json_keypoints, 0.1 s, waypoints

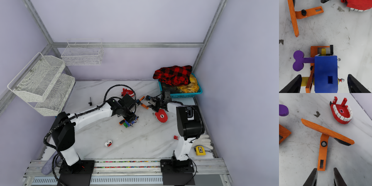R 415 -154 73, 42 65 -63, 91 -36 23, 27. L 295 -16 128, 28 -29 -91, -78 -62 -4, 75. Camera -105 -70 883, 62 -1 -79, -1 -100 1
{"right": {"points": [365.2, -232.4, 148.7, 394.2, -146.0, 67.3, 436.4, -162.6, 78.0]}, "left": {"points": [260.6, 18.2, 237.6, 257.6, -46.0, 125.7, 331.6, 13.2, 130.0]}}

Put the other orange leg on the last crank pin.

{"right": {"points": [367.2, -241.2, 121.4, 394.6, -147.5, 48.0, 436.2, -166.4, 53.8]}, "left": {"points": [260.2, 13.6, 235.5, 258.0, -50.3, 123.1, 332.4, 10.4, 128.3]}}
